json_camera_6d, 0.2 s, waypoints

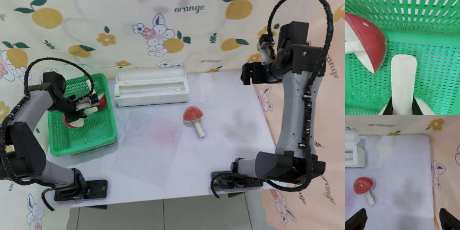R 284 -129 692, -4 -3 100, 100 -6 4, 93. L -382 -4 880, 18 26 95, 40 86 -31, 19. Camera 868, 0 -46 -89
{"right": {"position": [0.284, -0.129, 0.692], "rotation": [-0.063, -0.998, -0.032, 0.997, -0.064, 0.040], "gripper": 0.093}, "left": {"position": [-0.382, -0.004, 0.880], "rotation": [0.899, -0.436, -0.053, 0.399, 0.862, -0.312], "gripper": 0.019}}

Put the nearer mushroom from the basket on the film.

{"right": {"position": [0.284, -0.129, 0.692], "rotation": [-0.063, -0.998, -0.032, 0.997, -0.064, 0.040], "gripper": 0.093}, "left": {"position": [-0.373, -0.018, 0.833], "rotation": [0.898, -0.436, -0.053, 0.399, 0.861, -0.314], "gripper": 0.000}}
